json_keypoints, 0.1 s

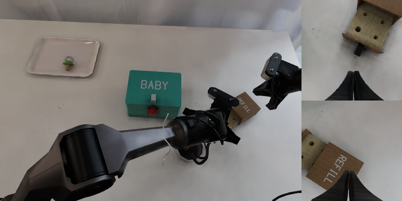R 391 -313 110, 25 43 -87, 88 -48 1, 0. L 281 -161 77, 38 -23 -90, -52 -85 0, 0. Camera 6 10 693, 50 2 -87, 5 -100 1
{"right": {"points": [361.8, -364.1, 214.8, 382.7, -308.3, 110.2, 400.2, -317.9, 110.5]}, "left": {"points": [235.6, -133.0, 184.5, 275.6, -169.5, 77.0, 286.1, -152.4, 76.9]}}

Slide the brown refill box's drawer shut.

{"right": {"points": [361.8, -364.9, 203.1, 382.7, -309.2, 98.4, 400.2, -318.8, 98.7]}, "left": {"points": [237.5, -133.9, 176.9, 277.3, -170.5, 69.3, 287.8, -153.4, 69.3]}}
